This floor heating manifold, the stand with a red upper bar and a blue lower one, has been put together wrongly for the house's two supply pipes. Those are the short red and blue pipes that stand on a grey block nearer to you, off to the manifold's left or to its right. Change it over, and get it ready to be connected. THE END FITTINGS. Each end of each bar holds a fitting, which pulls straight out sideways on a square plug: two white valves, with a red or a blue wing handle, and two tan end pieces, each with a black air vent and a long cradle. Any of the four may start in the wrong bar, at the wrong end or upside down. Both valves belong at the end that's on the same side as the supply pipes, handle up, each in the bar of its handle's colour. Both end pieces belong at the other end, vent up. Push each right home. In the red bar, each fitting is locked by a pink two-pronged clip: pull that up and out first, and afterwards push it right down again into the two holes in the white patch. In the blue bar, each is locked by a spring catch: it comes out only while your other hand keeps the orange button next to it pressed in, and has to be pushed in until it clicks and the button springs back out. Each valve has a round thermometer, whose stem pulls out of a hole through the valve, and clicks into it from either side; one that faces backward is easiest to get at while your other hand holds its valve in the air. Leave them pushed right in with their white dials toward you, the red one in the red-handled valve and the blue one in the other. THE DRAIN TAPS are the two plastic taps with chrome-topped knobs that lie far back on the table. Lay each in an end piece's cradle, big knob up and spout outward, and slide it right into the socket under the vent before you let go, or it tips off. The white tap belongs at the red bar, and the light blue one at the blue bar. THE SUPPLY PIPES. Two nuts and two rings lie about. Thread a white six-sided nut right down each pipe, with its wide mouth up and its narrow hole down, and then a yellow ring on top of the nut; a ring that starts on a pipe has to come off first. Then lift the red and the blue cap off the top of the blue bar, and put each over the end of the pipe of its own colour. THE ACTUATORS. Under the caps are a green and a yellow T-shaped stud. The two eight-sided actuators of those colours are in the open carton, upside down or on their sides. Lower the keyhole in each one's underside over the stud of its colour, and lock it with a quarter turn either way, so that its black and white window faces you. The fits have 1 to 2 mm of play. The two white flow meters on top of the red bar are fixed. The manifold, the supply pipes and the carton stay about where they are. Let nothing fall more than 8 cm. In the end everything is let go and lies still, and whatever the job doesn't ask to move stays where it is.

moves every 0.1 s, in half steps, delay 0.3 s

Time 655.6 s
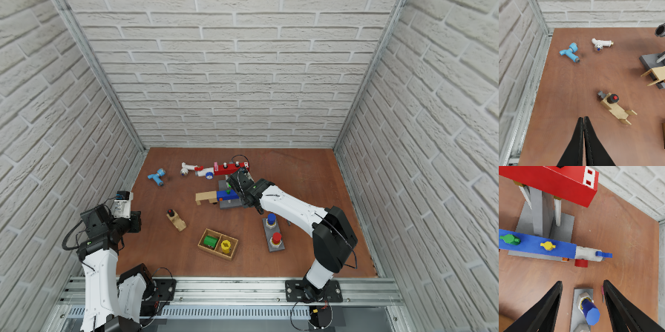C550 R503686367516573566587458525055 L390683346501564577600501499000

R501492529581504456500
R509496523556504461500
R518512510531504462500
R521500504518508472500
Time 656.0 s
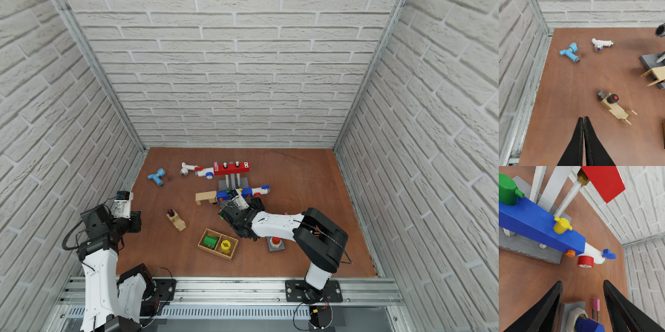C550 R503698365524543587566427518055 L390683346501564577600501499000

R518486503514510480500
R516474504515512486500
R521476504513512487500
R523478503512512488500
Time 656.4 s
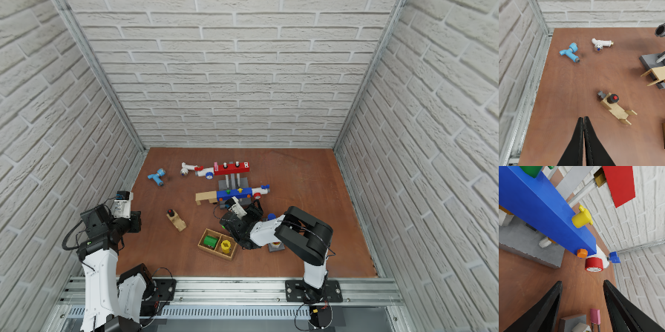C550 R502703366524533591557419514055 L390683346501564577600501499000

R522482501511512487500
R522484501510512489500
R519488500506510491500
R514490501506508494500
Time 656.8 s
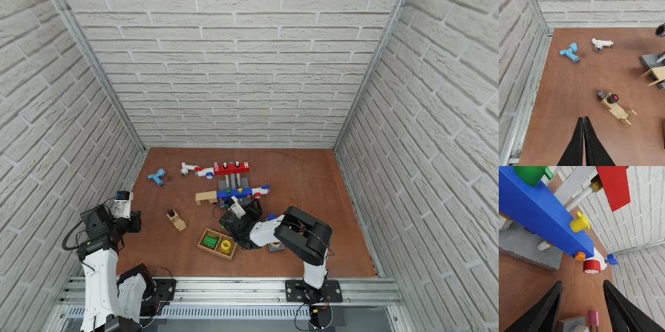C550 R502701367525530592556418511055 L390683346501564577600501499000

R509494499502506496500
R504498500
hold
hold
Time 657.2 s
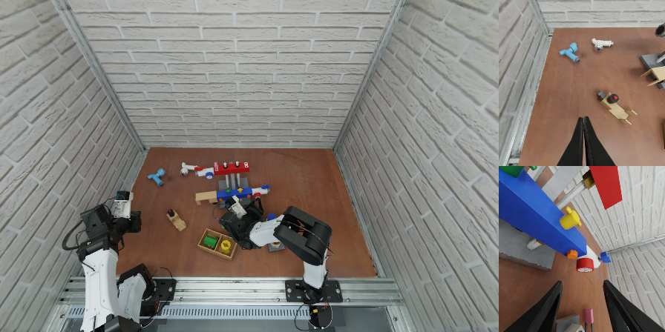C550 R505700367530526592554416506055 L390683346501564577600501499000

R495498503
R495496503
R497498502
hold
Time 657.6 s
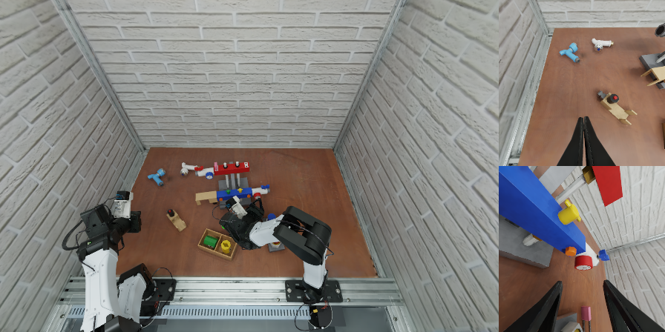C550 R505700366531526591552415506055 L390683346501564577600501499000

hold
hold
R500498519503494501500
R498498536505490501500
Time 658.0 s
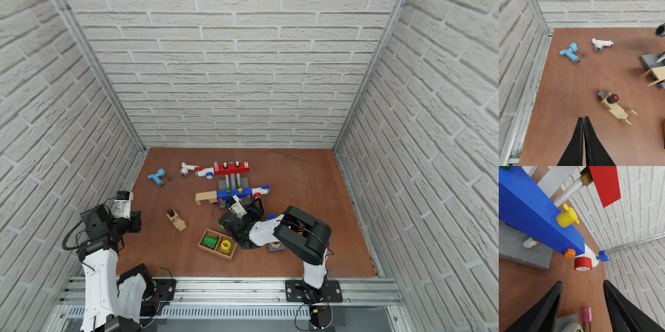C550 R505700366531526591553415506055 L390683346501564577600501499000

R498500548508488502500
R502502553505488501500
R501506544503490501500
R503508536500490500500
R507516519496494498500
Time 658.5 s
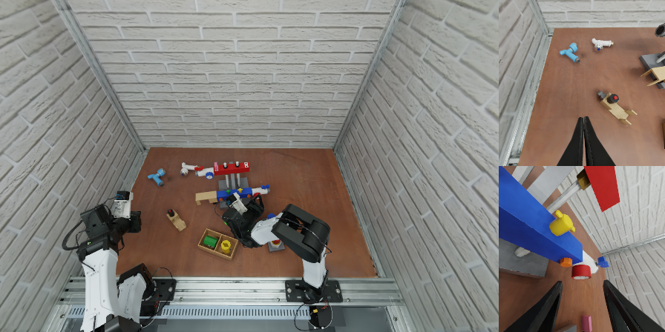C550 R506700372530523593553415504055 L390683346501564577600501499000

R510520505495496496500
R506516499495496496500
R503512498496496498500
R505512497496496498500
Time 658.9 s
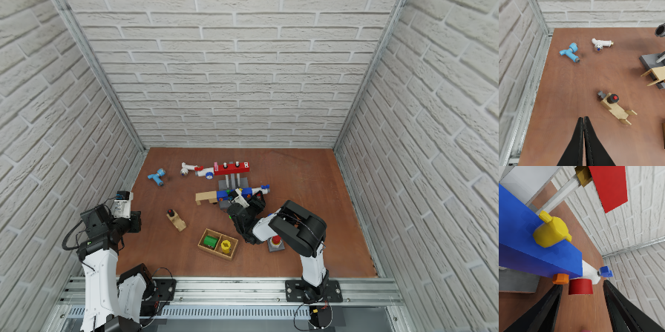C550 R507701376529523593553415504055 L390683346501564577600501499000

R505512497496496498500
R505512497496496498500
R505512497496496498500
R503510498
R500504500
hold
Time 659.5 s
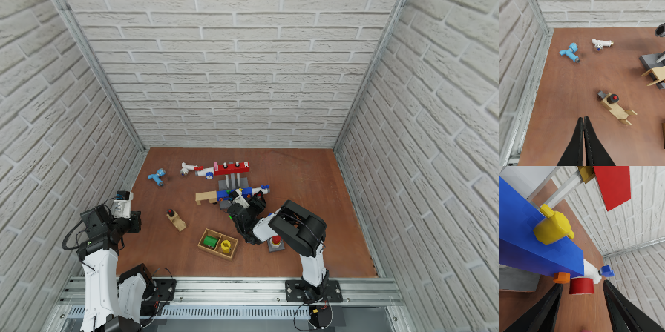C550 R507702376529524593552415506055 L390683346501564577600501499000

hold
hold
hold
R503500501500500500460
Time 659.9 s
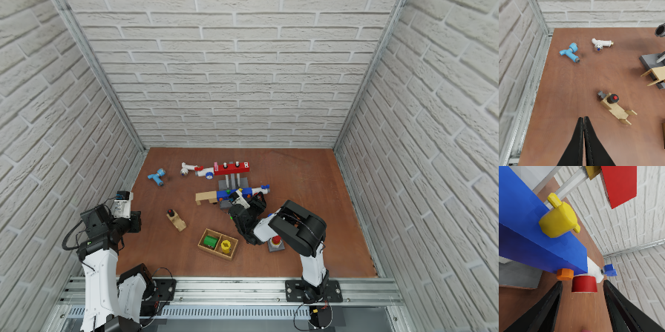C550 R507702376528525593552415507055 L390683346501564577600501499000

R502500499500500500460
R502502499500500500464
R500502500499500498469
R500502500499500498469
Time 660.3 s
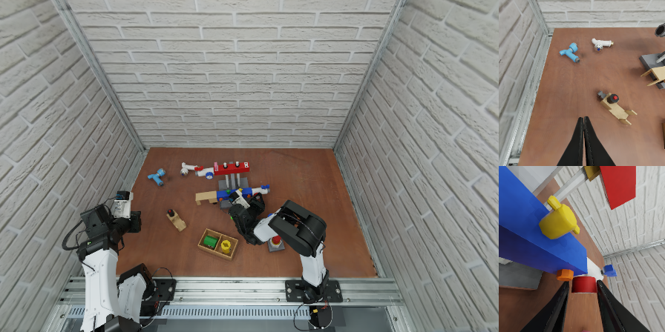C550 R508702376528524593552415506032 L390683346501564577600501499000

R500502500499500498469
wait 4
R503502486
R507504473
R513504455499502498490
R521506443498506497490
R519506442498504497490
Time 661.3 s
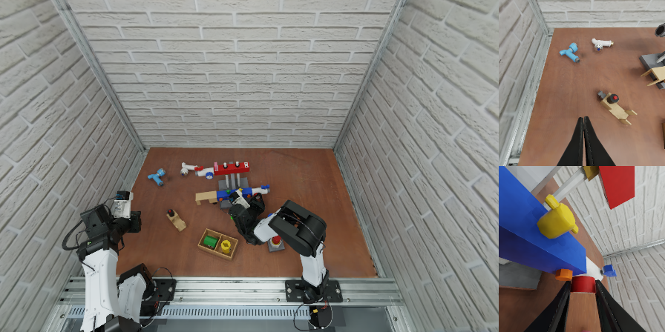C550 R508702376528524593552415506032 L390683346501564577600501499000

R515504447
R512502462
R511500475
R507488489
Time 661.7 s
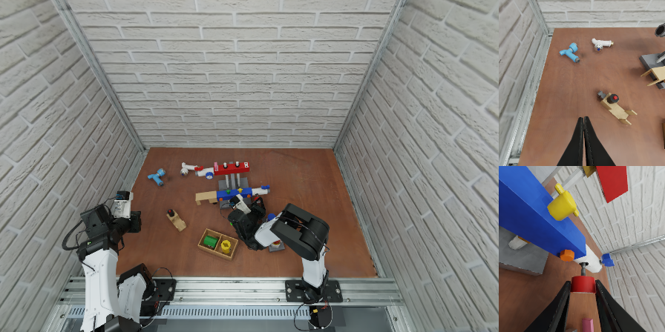C550 R508703369528524593553415506032 L390683346501564577600501499000

R503482493505502504490
R501478495508502505490
R501478495508502505490
R500478496508502505490
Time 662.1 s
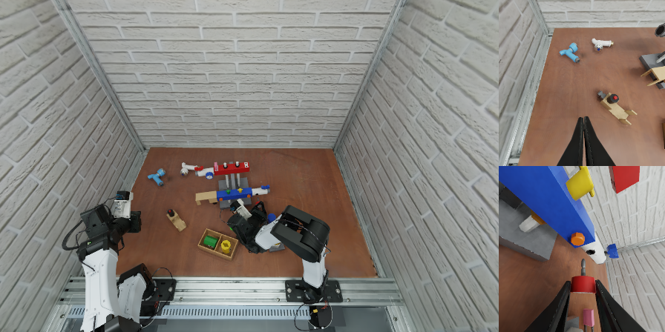C550 R510706367529526592549414509032 L390683346501564577600501499000

R499480498506502506490
R500486500505502504490
R503494501
hold
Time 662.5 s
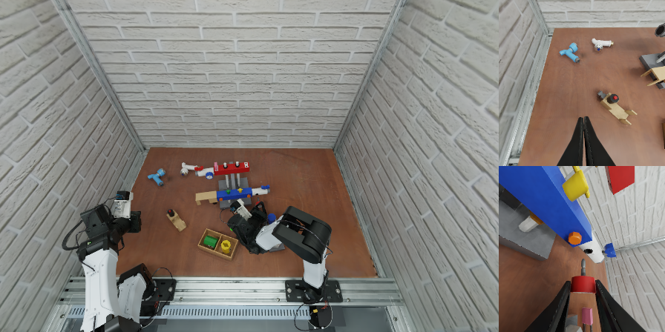C550 R510704366528525593551414508032 L390683346501564577600501499000

hold
hold
hold
L517496516504494488540
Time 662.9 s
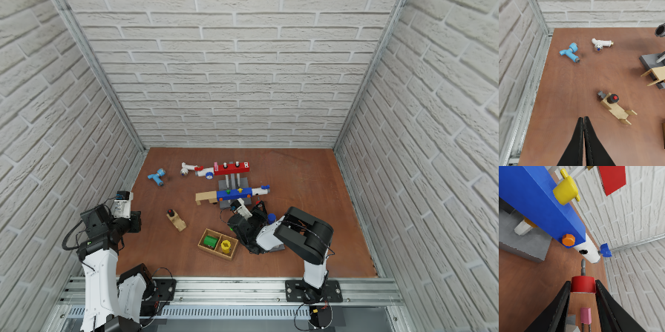C550 R510703366529524593551414506032 L390683346501564577600501499000

L536490532508490474540
L567476565518482452540
L583466588524470432516
L599458602527464418508
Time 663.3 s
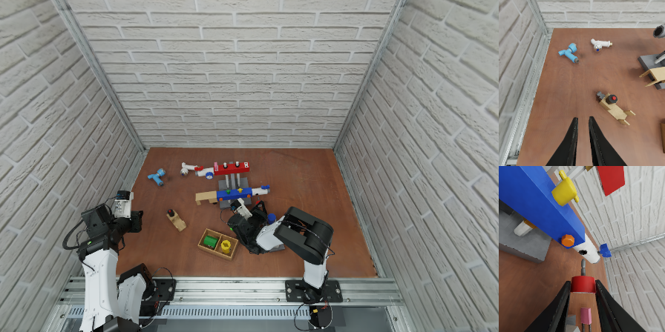C550 R510703366529524593552415506032 L394682348504563578600497497038

L600446608532458410500
L602434607533458408500
L604426603536458406500
L606424597535460404500
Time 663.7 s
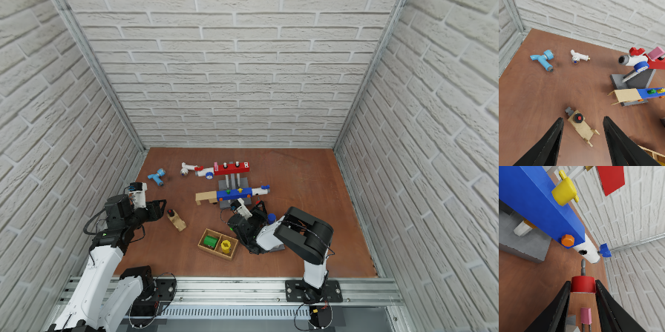C550 R510703366529524593552415506032 L414680360521553582593464499053

L607424592536462401500
L595436580535466407500
L586444569534468409500
L566486547520478441500
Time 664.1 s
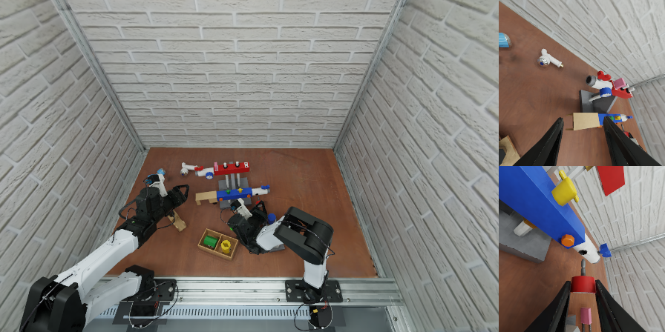C550 R510703366529524593552415506032 L436677373531536588571430505053

L550524528505490469500
L522516517503494486500
L503500512505494492500
L496486509506492494500
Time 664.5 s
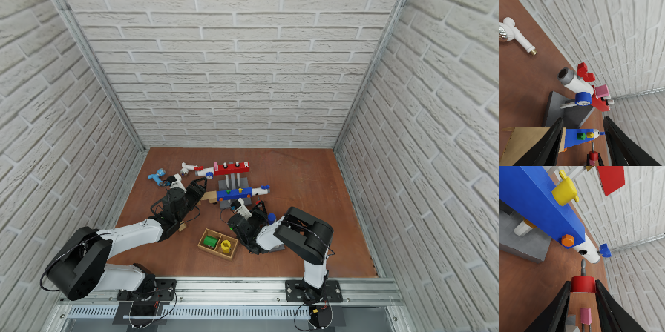C550 R510703366529524593552415506032 L452681379533524591548413505053

L494486509506492494500
L492490507504494495500
L494490506503494498500
L496494505
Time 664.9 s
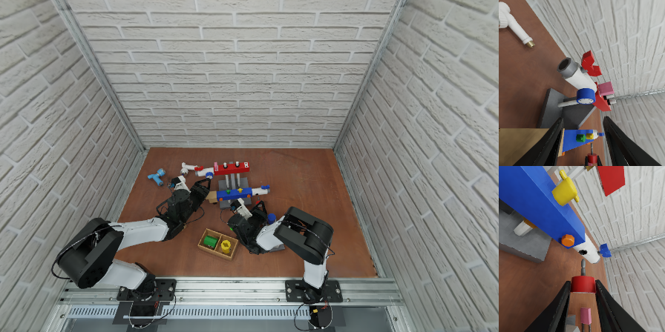C550 R510703366529524593552415506032 L453682380533523592546412506053

L498498504
L499498503
hold
hold
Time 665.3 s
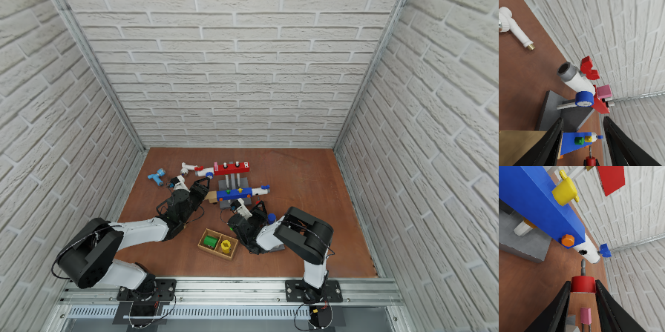C550 R510703366529524593552415506032 L452681381531522593545411506053

hold
hold
hold
hold
